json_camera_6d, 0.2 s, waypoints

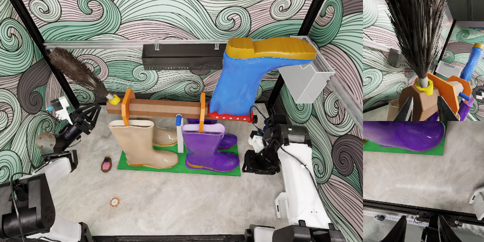R 242 173 724, -20 55 81, 98 14 15, 43. L -306 -50 744, 67 -73 16, 56 35 -75, 33. Camera 888, -1 -64 -77
{"right": {"position": [0.242, 0.173, 0.724], "rotation": [0.033, -0.822, 0.568, 0.979, 0.141, 0.147], "gripper": 0.043}, "left": {"position": [-0.306, -0.050, 0.744], "rotation": [-0.494, -0.590, -0.638, 0.559, 0.346, -0.753], "gripper": 0.033}}

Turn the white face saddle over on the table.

{"right": {"position": [0.269, 0.204, 0.724], "rotation": [-0.005, -0.760, 0.650, 0.988, 0.096, 0.120], "gripper": 0.042}, "left": {"position": [-0.306, -0.050, 0.744], "rotation": [-0.494, -0.590, -0.639, 0.560, 0.346, -0.753], "gripper": 0.034}}
